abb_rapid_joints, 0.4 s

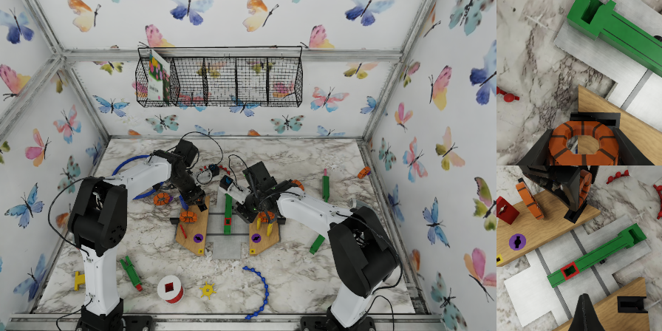R joints 34 99 67 -25 -14 -22, 326 -27 114, 29 51 -81, 87 -49 1, 0. L joints -21 119 90 -48 11 37, 404 119 64, 15 -24 -96, -86 -51 -1, 58. Camera -122 -60 883, 63 0 -78, 0 -100 0
T_ROB_R: MoveAbsJ [34.5,99.5,66.7,-24.6,-14.5,-22.1], vmax, fine, tool0;
T_ROB_R: g_MoveTo 0.0;
T_ROB_L: MoveAbsJ [-21.4,118.9,90.0,-47.9,10.6,36.9], vmax, fine, tool0;
T_ROB_L: g_MoveTo 57.5;

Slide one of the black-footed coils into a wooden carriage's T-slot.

T_ROB_L: MoveAbsJ [-21.4,119.5,91.0,-49.7,12.2,36.7], vmax, fine, tool0;
T_ROB_L: g_MoveTo 16.4;
